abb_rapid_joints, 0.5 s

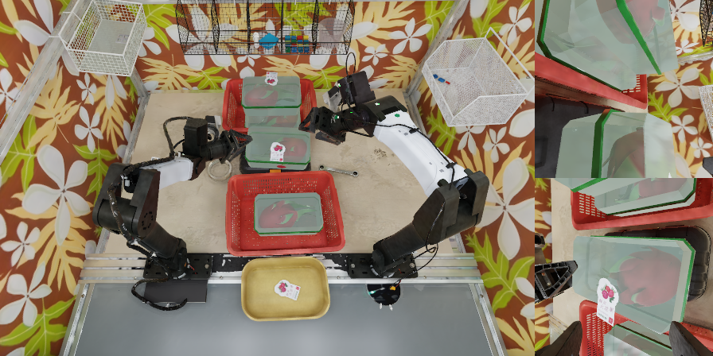R joints 22 87 82 -48 -25 36, 336 -92 238, 34 59 -73, 2 -79 -62, 67. L joints -14 89 41 20 40 -56, 365 105 145, 50 -78 -37, -2 -44 90, 47. Camera -185 27 887, 49 1 -87, 0 -100 -1
T_ROB_R: MoveAbsJ [22.1,86.9,81.6,-48.0,-24.7,36.2], vmax, fine, tool0;
T_ROB_R: g_MoveTo 67.4;
T_ROB_L: MoveAbsJ [-13.8,88.8,40.8,19.6,39.8,-55.7], vmax, fine, tool0;
T_ROB_L: g_MoveTo 46.7;

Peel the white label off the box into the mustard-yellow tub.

T_ROB_R: MoveAbsJ [33.7,99.2,103.8,-72.4,3.9,36.6], vmax, fine, tool0;
T_ROB_R: g_MoveTo 60.7;
T_ROB_L: MoveAbsJ [-13.4,88.7,40.7,18.9,37.9,-55.2], vmax, fine, tool0;
T_ROB_L: g_MoveTo 42.7;
